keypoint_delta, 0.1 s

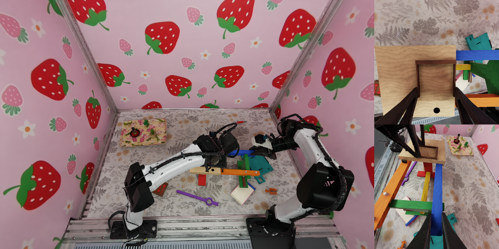R 309 687 392, -75 65 9, 4 -9 99, 20. L 117 688 345, 16 92 35, 98 -13 -12, 68. Camera 893, 0 78 63, 100 0 0

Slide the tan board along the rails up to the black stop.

R481504519505502522503506481 L484505521488499503524497499
